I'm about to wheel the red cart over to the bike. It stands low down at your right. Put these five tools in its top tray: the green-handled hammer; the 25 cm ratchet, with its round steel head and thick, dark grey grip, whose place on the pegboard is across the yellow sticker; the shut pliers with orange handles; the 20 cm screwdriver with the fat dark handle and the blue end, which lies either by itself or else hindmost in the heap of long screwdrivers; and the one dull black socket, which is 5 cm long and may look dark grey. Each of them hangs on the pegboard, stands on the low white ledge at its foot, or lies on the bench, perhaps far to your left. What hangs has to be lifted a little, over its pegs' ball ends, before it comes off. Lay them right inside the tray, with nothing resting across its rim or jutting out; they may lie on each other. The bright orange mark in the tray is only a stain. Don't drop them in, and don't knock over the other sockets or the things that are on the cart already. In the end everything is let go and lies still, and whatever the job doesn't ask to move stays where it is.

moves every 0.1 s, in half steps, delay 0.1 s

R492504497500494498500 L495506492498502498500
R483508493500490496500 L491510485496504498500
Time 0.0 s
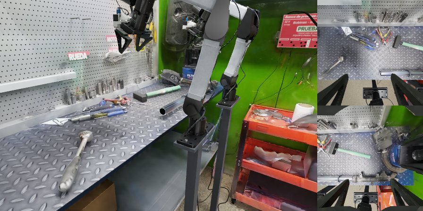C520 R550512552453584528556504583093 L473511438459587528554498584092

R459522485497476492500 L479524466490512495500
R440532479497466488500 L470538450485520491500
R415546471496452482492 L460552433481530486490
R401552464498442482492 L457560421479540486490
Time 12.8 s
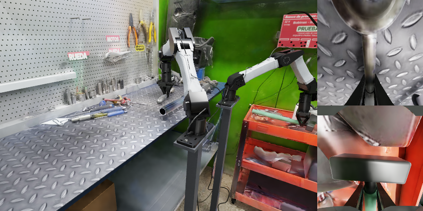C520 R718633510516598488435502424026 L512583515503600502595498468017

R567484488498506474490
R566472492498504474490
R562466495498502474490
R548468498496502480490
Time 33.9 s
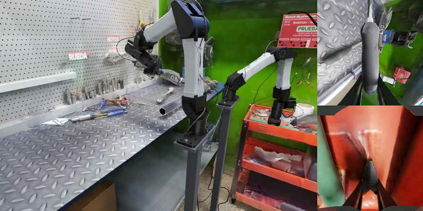C520 R680642519506600498444502417030 L502541496543554572526416547028

R490504505502500502517
R493504507502500502512
R500500500500500500500
hold
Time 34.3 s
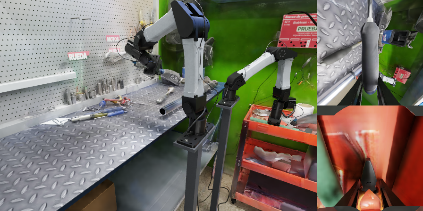C520 R680642518506600496443500418044 L502541496543554572526416547028

R500498500
R500496502
R498494500
R498494500
R500486502
R498478500
R500450502
R504420502
R508378503501498494500
R514352505503498492500
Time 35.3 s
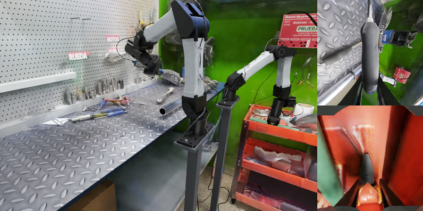C520 R678635518502600496443498418045 L502541496543554572526416547028

R491348513504488496500
R467354519502478502500
R425372533503462510500
R401386541503448516500
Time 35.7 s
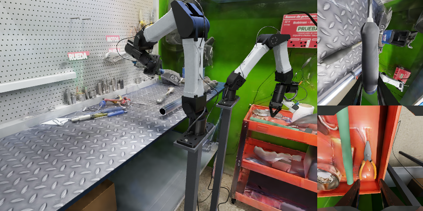C520 R673612521499600495450495414045 L502541496543554572526416547028

R379398544506438520500
R371404545508432521500
R365406544510430523500
R363408544512428523500
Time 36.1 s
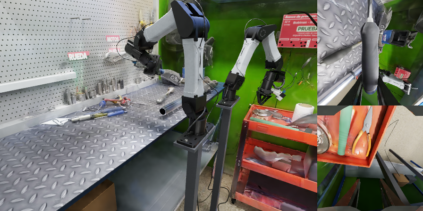C520 R651595528485598492483489402045 L502541496543554572526416547028

R363410540516430523500
R359412536518430523500
R356416528520432524511
R354420525520432526511
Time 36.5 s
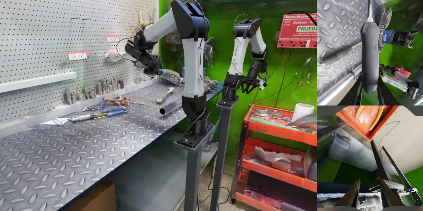C520 R625578535474596486528493404053 L502541496543554572526416547028

R353424517521434530510
R352426511521436532505
R354428504523438534500
R356428502525440534500
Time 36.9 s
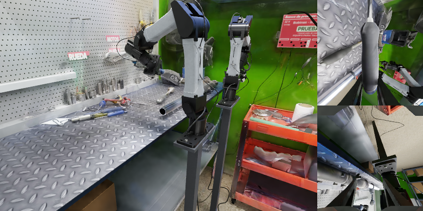C520 R605568535467592479559503419060 L502541496543554572526416547028

R359430498527440538500
R361430496527442540500
R363432490524444544500
R362432484522444546500
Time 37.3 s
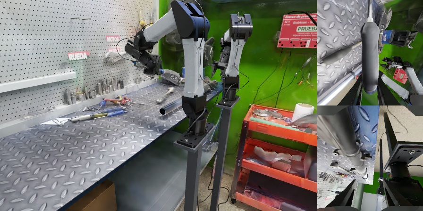C520 R583559534461588473582520447060 L502541496543554572526416547028

R362432478518446551500
R363430474517446553500
R363430472513446553500
R361432472511446553500
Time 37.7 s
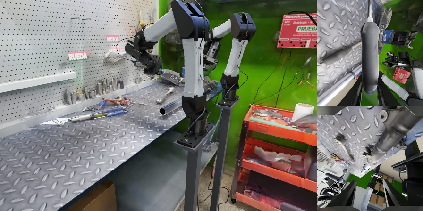C520 R562550530454581464589541479060 L502541496543554572526416547028

R357436470509446555500
R357434468507446556500
R355434466505446556500
R353436466505446558500
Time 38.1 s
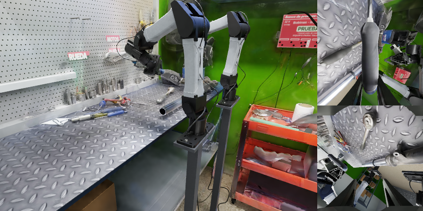C520 R535542525449570450576564512060 L502541496543554572526416547028

R350440465507446560500
R350442463507446562500
R360450454505450558500
R369460449505456554500
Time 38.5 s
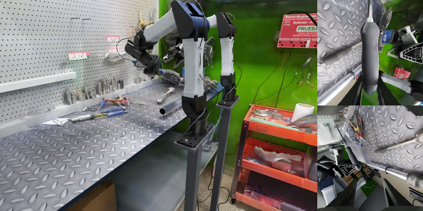C520 R512537521448561440554578533060 L502541496543554572526416547028

R392482439502466544500
R410496431501476534500
R436514427496486518500
R454526428493496507500
